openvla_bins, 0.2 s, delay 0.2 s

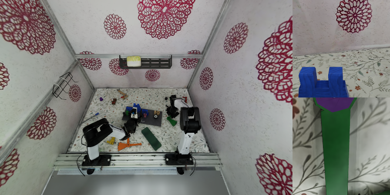R 235 180 965, -1 62 78, 64 61 -47, 30. L -76 105 857, 18 -75 63, 98 14 -11, 61. Camera 887, 0 -64 -77

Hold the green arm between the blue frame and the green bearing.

127 128 128 128 128 128 90 128 128 128 128 128 128 177
